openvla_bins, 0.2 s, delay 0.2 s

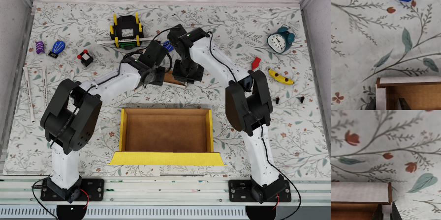R 78 -104 930, 0 37 93, 98 20 -7, 8. L -44 -133 936, 12 -12 98, 97 21 -10, 21. Camera 867, 1 -31 -95

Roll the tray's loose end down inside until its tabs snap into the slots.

127 128 128 126 129 128 3 129 128 127 126 130 128 100
